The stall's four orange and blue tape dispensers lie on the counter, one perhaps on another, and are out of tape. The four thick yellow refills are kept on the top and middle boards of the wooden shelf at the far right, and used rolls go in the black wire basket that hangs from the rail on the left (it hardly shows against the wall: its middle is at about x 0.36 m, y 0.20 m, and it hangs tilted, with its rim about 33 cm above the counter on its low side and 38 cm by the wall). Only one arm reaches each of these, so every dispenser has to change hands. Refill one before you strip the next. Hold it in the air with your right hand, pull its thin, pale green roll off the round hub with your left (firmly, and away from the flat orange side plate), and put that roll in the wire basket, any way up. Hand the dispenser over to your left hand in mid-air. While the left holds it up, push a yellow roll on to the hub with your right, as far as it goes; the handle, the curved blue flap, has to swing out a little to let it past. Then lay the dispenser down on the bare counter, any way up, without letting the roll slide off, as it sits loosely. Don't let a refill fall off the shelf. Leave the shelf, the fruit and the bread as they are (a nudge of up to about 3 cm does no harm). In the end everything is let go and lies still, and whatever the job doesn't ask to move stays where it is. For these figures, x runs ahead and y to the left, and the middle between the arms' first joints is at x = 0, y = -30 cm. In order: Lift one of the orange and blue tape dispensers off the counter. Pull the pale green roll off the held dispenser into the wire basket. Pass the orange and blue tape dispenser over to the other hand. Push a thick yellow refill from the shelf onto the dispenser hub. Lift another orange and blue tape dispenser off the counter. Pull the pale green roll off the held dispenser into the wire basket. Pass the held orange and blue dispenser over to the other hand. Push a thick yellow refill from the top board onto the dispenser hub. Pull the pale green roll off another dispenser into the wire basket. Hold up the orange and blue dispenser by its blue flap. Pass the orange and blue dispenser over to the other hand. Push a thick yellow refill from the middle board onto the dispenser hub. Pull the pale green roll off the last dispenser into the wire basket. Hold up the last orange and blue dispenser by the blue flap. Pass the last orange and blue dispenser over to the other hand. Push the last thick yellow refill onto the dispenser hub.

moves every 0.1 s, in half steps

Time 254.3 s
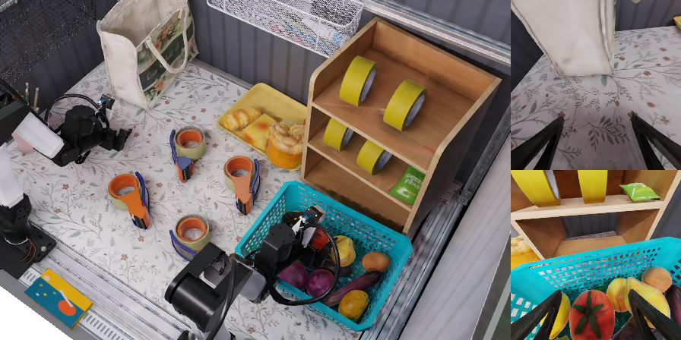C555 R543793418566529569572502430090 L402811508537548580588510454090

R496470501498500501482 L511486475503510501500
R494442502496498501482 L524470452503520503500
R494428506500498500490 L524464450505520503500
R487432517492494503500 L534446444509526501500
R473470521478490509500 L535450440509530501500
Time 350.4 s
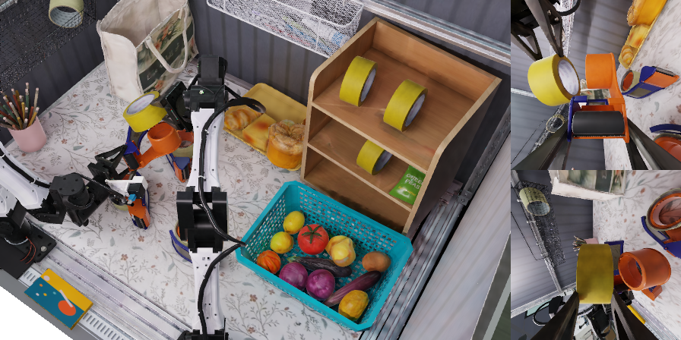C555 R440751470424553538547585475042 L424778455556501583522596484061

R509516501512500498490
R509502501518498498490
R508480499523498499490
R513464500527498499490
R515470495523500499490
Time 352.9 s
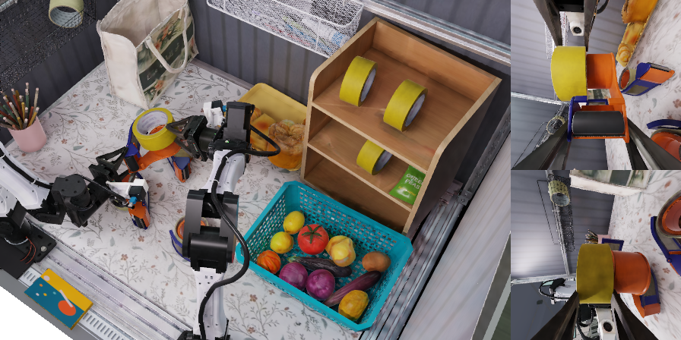C555 R446762465411521540523597501042 L423780455556503583517597484061

R525558498482514496490 L500486500499500490490
R521562499477516493490 L502486499499500490490
R516566499472516490490 L502486499499500490490
R516566499472516490490 L502486499499500490490
R518566498472516490490 L502486499499500490490
R518566498472516490490 L502486499499500490490
R516566499470516493490 L502486499499500490490
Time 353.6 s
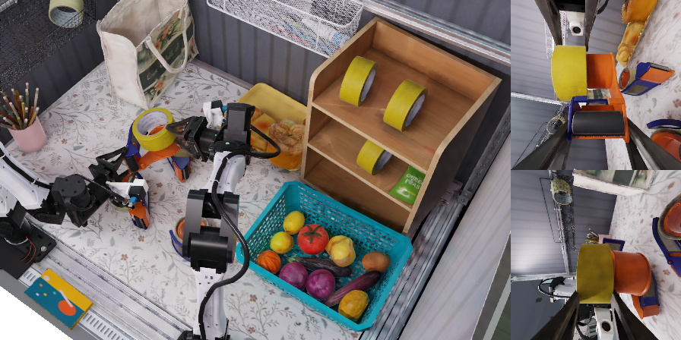C555 R446762464410519540523597503042 L423780455556503583517597484061

R516566499470516493490 L502486499499500490490
R518564498470516493490 L502486499499500490490
R516564499470516493490 L502486499499500490490
R516560499472516492490 L502486499497500491490
R516560499472514492490 L502484499496500489490
R516558499472514492490 L500484500498500488490
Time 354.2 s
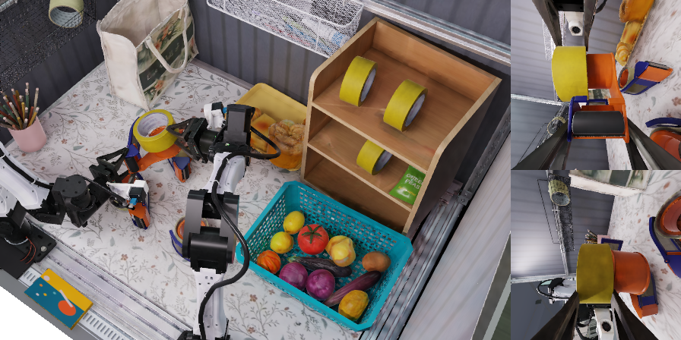C555 R446764464411521541523597501042 L423780455556504583515598485061

R515554499475514494490 L500482500498500486490
R515548499479512494490 L501480502497500484490
R515548501479512494490 L501478502497500484490
R513546502479512494490 L501478502497500484490
R513546502479512494490 L501478502497500484490
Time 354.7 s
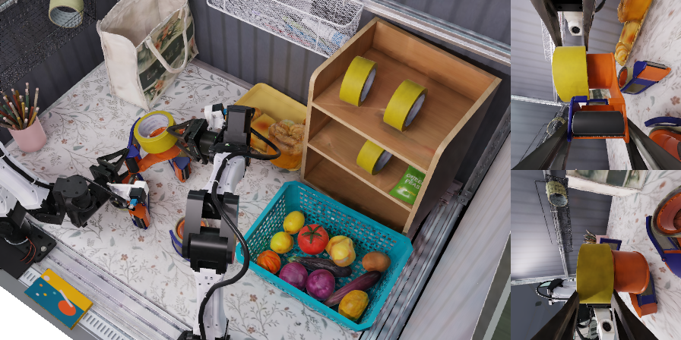C555 R447764464411522541524597500042 L423781455556505583514598485061

R513546502479512494490 L501478502497500484490
R513546502479510494490 L501478502497500484490
R513546502479510494490 L501478502497500484490
R513544502482512496490 L501478502499498484490
R513544502482510496490 L501478502499498484490
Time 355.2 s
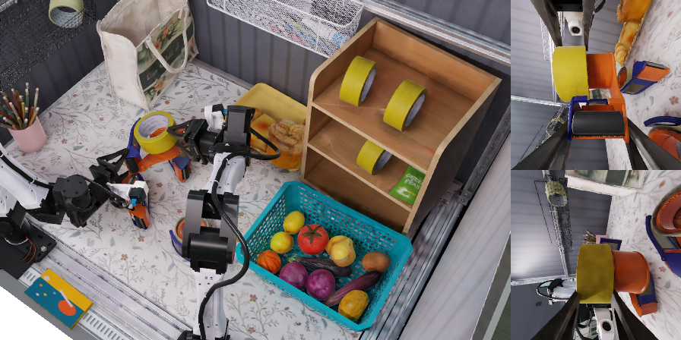C555 R446764464412522541524597499042 L423781455556505582514598484061

R513544502482510496490 L501476502499498484490
R513544502479510494490 L501478502499498484490
R513544502479510494490 L501478502499498484490
R513544502479510494490 L501478502499498484490
R500500500500500500490 L501476502499498484490
L501476502499498484490
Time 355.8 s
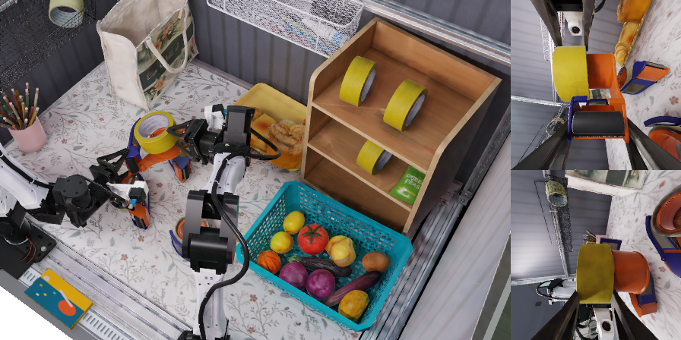C555 R446764464412522541524597500042 L423781455556505582514598484061

L501476502499498484490
R502506499 L500478500499498484490
R502508499 L500478500499500485490
R502508499 L500478500499500485490
R500498500 L500478500499500485490
R499488503 L500478500499500485490
R497480503 L500478500499500485490
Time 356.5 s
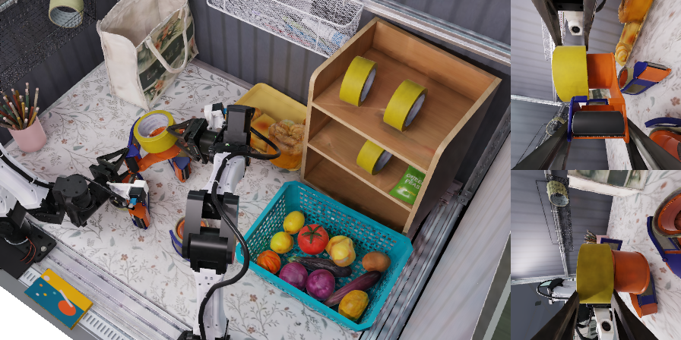C555 R446764464411522541524597500042 L423780455556505583515597484061

R496474506 L500480500499500485490
R495478504 L500482500498500488490
R497484503 L500486500499500490490
R496490501 L499488498499500492490
R497490503 L499490498499500492490
R497488503 L499490498499500492490
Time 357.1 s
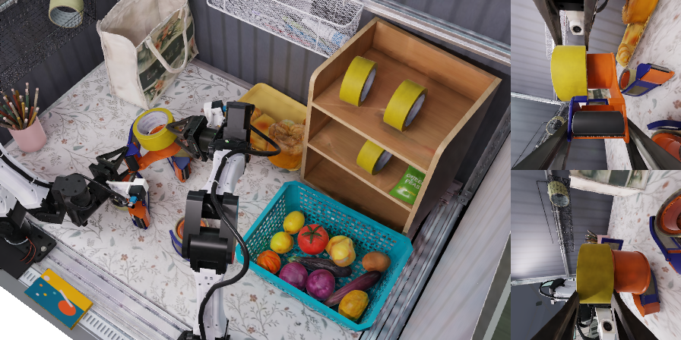C555 R446762464411522541524597499042 L424779455556504583518597484061

R497488503 L499490498499500492490
R497490503 L499490498499500492490
R498494501 L499490498499500492490
R500494500 L501492497500502494490
R500496500 L503492497500504494490
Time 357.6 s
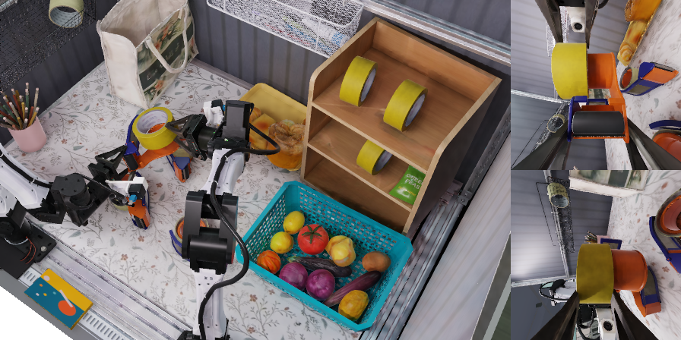C555 R446761465412523541524597498042 L423779455554503584519597484061

L505494496500504494490
L505494496500504494490
L505494496500504494490
L505494496499504496490
L503494497499504496490
